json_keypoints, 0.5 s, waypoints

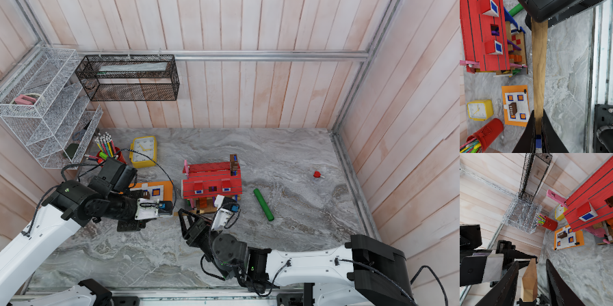R 181 48 250, 76 65 -6, 24 -36 -90, 38. L 195 153 216, 24 -38 -89, -96 1 -26, 9. Camera -124 -62 877, 64 -1 -77, -1 -100 0
{"right": {"points": [89.8, -30.1, 257.2, 173.9, 58.3, 276.5, 187.9, 37.2, 223.8]}, "left": {"points": [166.2, 198.3, 323.4, 180.8, 152.9, 212.3, 209.1, 152.7, 220.0]}}

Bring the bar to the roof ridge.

{"right": {"points": [89.8, -30.1, 257.2, 178.5, 51.3, 259.2, 183.3, 44.1, 241.2]}, "left": {"points": [166.2, 198.3, 323.4, 185.4, 152.9, 213.5, 204.7, 152.7, 218.7]}}
